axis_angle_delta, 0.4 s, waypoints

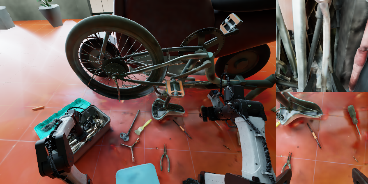R 277 -355 317, 47 0 -88, 2 -100 1, 94. L 287 404 66, 0 1 -100, -65 -76 0, 24. Camera -79 33 887, 69 -1 -72, -4 -100 -2

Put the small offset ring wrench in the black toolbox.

right position: 0.0 0.0 0.0
left position: 0.5 0.1 -1.1; rotation: -0.99 0.14 -0.01 0.8; gripper: 2.5
